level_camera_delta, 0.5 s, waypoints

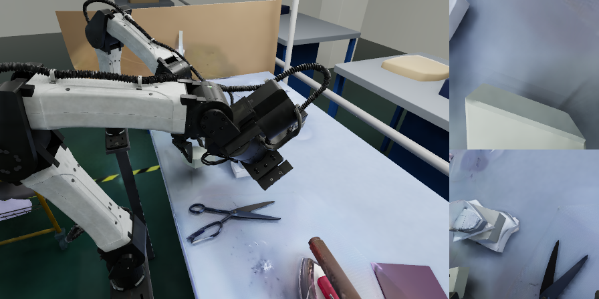R 81 355 469, 36 66 66, 56 41 -72, 94. L -83 502 667, 19 97 -18, -67 0 -74, 57. Camera 570, 0 59 81, 100 0 0

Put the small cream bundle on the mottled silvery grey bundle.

R501500501500500500501 L580370540502490498494
